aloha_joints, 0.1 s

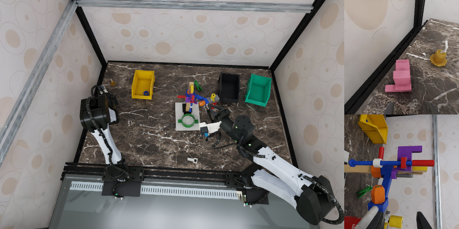R joints 38 51 24 18 -2 -88, 269 -97 240, 77 62 -15, 15 6 99, 36. L joints 17 118 41 55 -11 -4, 443 480 42, 80 45 -39, 49 -87 -1, 33. Camera -156 48 978, 46 3 -89, 5 -100 0
[0.290, 2.067, 0.707, 0.959, -0.183, -0.065, 0.36, 0.655, 0.889, 0.422, 0.312, -0.038, -1.538, 0.38]

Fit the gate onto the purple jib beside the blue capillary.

[0.296, 2.077, 0.709, 1.009, -0.211, -0.080, 0.36, 0.655, 0.889, 0.422, 0.312, -0.038, -1.538, 0.39]
